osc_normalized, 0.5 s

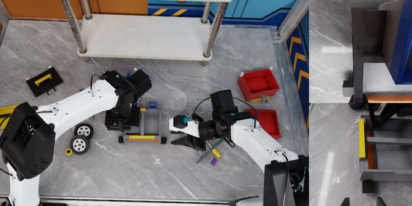R 230 -116 82, -1 81 -58, 100 0 -2, 31. L 262 44 55, -10 -2 -99, 1 -100 2, 7. Camera -43 -40 890, 43 -1 -90, 2 -100 2

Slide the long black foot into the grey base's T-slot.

[0.002, -0.003, -0.004, -0.008, -0.006, 0.005, 0.34, -0.003, -0.002, -0.033, 0.004, -0.003, 0.003, 1.00]
